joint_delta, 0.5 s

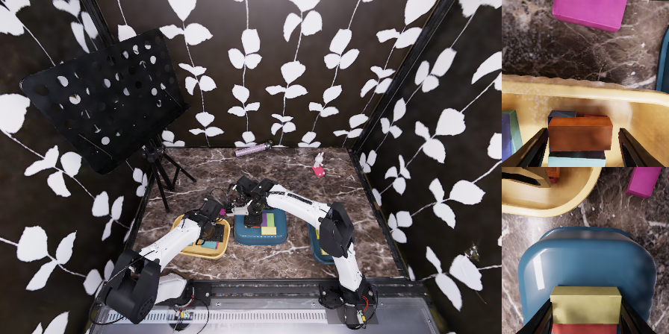R joints 52 122 106 -64 -7 -38, 262 63 87, -1 21 -98, 100 0 -1, 60. L joints -23 73 38 -43 -4 -18, 213 223 34, 20 -2 -98, -9 -100 0, 75. Camera -101 71 899, 62 -2 -78, -1 -100 2

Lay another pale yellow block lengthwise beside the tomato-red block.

R500500496502500499514 L501502502497500501479
